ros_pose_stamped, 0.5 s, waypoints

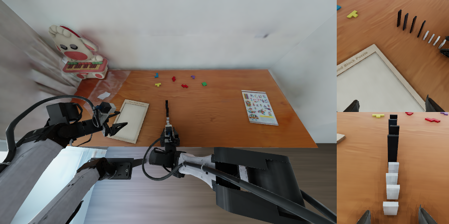R 205 17 19, 93 6 -36, 8 -100 4, 50. L 232 251 132, 51 -63 -58, -77 -63 1, 70. Camera 68 15 564, 42 1 -91, 1 -100 -1
right_pose: {position: {x: 0.2053, y: 0.0165, z: 0.0186}, orientation: {x: -0.824, y: -0.045, z: -0.564, w: 0.008}}
right_gripper: {position: 0.0497}
left_pose: {position: {x: 0.2322, y: 0.2514, z: 0.1320}, orientation: {x: 0.805, y: -0.379, z: 0.410, w: 0.201}}
left_gripper: {position: 0.0704}

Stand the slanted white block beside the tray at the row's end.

right_pose: {position: {x: 0.1875, y: 0.0312, z: 0.0253}, orientation: {x: -0.830, y: -0.058, z: -0.553, w: 0.033}}
left_pose: {position: {x: 0.2321, y: 0.2514, z: 0.1320}, orientation: {x: 0.805, y: -0.379, z: 0.410, w: 0.200}}
